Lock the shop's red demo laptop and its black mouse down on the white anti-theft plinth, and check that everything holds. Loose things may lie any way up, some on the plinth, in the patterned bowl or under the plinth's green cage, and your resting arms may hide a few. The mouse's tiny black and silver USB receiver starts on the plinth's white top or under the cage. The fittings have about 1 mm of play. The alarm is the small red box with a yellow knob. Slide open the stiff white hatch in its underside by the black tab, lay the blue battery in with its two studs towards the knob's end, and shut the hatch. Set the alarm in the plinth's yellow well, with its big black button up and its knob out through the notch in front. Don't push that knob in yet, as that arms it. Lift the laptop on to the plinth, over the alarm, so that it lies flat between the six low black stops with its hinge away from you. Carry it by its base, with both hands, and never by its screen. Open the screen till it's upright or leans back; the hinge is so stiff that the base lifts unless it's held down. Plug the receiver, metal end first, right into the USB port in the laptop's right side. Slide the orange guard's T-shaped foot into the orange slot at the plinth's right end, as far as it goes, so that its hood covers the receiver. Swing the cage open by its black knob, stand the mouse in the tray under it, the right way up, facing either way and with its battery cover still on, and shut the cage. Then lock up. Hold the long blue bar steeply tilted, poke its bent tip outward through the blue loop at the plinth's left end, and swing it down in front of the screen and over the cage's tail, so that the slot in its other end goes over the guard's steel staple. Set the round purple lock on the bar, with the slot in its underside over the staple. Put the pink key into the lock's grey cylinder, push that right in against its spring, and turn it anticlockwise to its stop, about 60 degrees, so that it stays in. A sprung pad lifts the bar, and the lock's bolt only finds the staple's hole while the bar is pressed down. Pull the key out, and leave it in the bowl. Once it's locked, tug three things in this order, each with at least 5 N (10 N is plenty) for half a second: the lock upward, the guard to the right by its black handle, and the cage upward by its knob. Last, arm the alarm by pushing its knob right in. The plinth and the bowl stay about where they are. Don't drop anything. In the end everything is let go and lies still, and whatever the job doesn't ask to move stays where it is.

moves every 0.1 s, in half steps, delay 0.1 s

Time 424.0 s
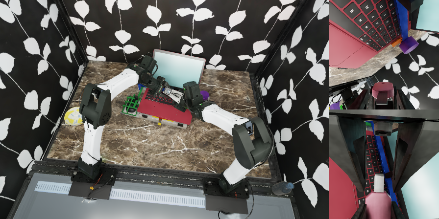C557 R515694392459559569546448572030 L511693394578563495547447571014

L500498500500500500486
L500498500502500500490
L500498500502500500490
L500498500500500500490
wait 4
R500500500500500498516
R500500500500500498516
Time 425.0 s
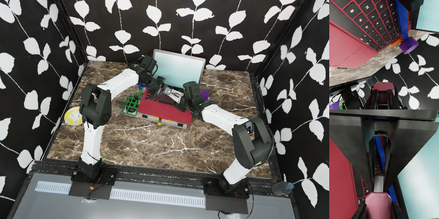C557 R516694392460559570546448571030 L511693394578563495547447571011

R500500500500500500515
hold
R502504498
R502504500
R519492484498500498532 L472486500502500502490
